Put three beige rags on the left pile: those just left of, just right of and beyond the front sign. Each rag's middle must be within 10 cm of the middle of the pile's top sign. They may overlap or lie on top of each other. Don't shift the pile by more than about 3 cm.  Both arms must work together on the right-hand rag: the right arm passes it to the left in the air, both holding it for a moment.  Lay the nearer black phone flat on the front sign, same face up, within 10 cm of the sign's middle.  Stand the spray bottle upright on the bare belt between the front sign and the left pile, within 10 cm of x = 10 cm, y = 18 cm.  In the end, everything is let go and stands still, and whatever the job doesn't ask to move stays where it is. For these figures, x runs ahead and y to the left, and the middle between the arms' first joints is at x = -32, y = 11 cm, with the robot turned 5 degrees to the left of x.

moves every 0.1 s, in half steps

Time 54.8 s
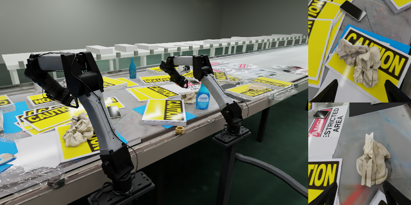C521 R555599603551567555558521421080 L411582468526579555585509448079

R499498502 L506460501510500502500
L506460501510500502500
L505460503512500503500
L505460503512500503500
L505460503512500503500
R508526502 L505460503510500502500
R517556501496500498500 L505460503512500503500
R521562498 L505460503512500503500
R522554506 L505462503512500503500
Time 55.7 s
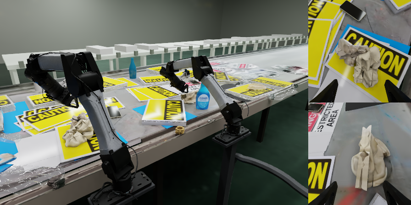C521 R556608602552567553559517421080 L411582468526579555585509448079

R521550516501500503500 L506462501510500502500
R527554519 L506462501510500502500
R523548522 L508462502510500502500
R519544515 L505462503512500503500
R514540513 L505460503512500503500
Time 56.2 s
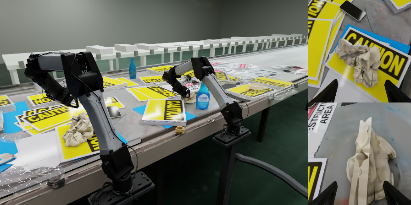C521 R560617605553566553558518420080 L411582468526579555585509448079

R512538512 L506462501510500502500
R513542510 L506462501510500502500
R515544507493498501500 L506462501510500502500
R513540501491498500500 L505462503512500503500
R510536498491498500500 L505462503512500503500
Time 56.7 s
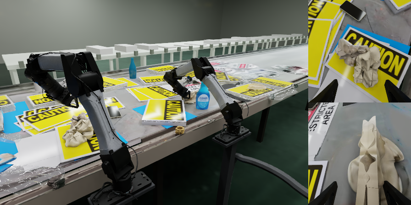C521 R561619608552565555558521421080 L411582468526579555585509448079

R508534493489498499460 L505462503510500502500
R508532493489498499460 L506462501510500502500
R509532491489498499460 L506462501510500502500
R509532491489498499460 L505462503512500503500
R509534489487498499468 L505462503512500503500
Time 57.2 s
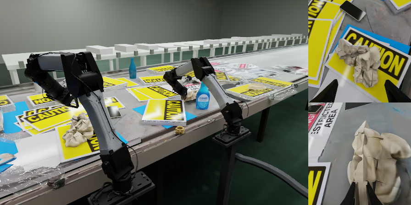C521 R561618609553563557558522422016 L411582468526579555585509448079

R511542485484498501484 L505462503510500502500
R507544485483498503486 L508462502510500502500
R509546486484500506487 L506462501510500502500
R509546486484500506487 L505462503512500503500
R507546485484500506490 L505462503512500503500
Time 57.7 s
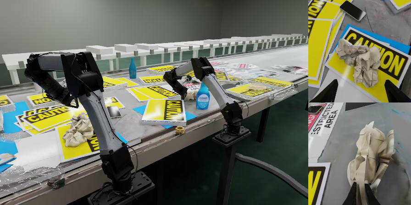C521 R561618609553562557559522422014 L411582468526579555585509448079

R507530485484498506490 L505462503512500503500
R507516485484498506490 L506462501510500502500
R507516485484498506490 L508462502510500502500
R506518487486500507490 L506466501510500502500
R505520489488500508490 L505470503508500502500
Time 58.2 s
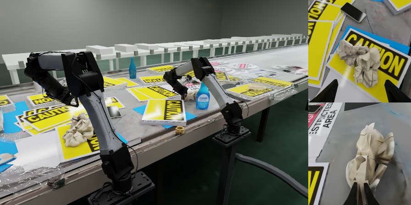C521 R561617608554563556559519421012 L411580468525579556585510448079

R504520491488500508490 L505472503508500502500
R503520493489498510490 L504474500506500501500
R503520495489498510490 L504474502506500501500
R503520495489500510490 L504474502508500502500
R503520495491500511490 L504474502508500502500
